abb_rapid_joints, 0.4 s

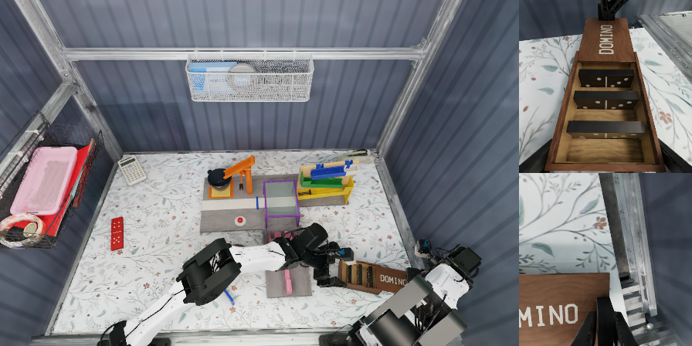R joints -58 76 40 -36 -6 -46, 156 -512 59, 26 -18 -95, -22 -97 13, 14. L joints -64 149 109 1 33 24, 207 -306 30, -18 -84 -52, -98 21 -1, 80. Camera -113 -45 925, 63 0 -78, -2 -100 -1
T_ROB_R: MoveAbsJ [-57.8,76.3,39.7,-36.4,-5.7,-45.6], vmax, fine, tool0;
T_ROB_R: g_MoveTo 14.2;
T_ROB_L: MoveAbsJ [-63.5,148.6,108.7,0.9,33.0,24.1], vmax, fine, tool0;
T_ROB_L: g_MoveTo 80.0;

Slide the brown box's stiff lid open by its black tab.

T_ROB_R: MoveAbsJ [-59.9,78.0,40.7,-34.1,-6.2,-48.1], vmax, fine, tool0;
T_ROB_R: g_MoveTo 14.1;
T_ROB_L: MoveAbsJ [-63.4,148.2,108.2,1.1,33.1,24.1], vmax, fine, tool0;
T_ROB_L: g_MoveTo 39.0;
